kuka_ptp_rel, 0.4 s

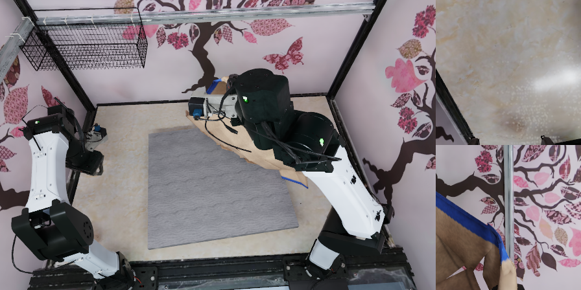R joints 54 99 142 -62 39 -74, 315 -52 534, 95 20 -25, 25 0 97, 12. L joints 16 97 98 -87 0 36, 302 385 206, 8 2 -100, -35 -94 -4, 44. Camera -97 3 922, 54 -2 -84, -6 -100 -1

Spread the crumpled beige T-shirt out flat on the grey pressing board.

R: PTP_REL {A1 6.30, A2 -0.25, A3 -4.79, A4 -3.23, A5 3.92, A6 8.56}
R: GRIP(0.0)
L: GRIP(44.9)
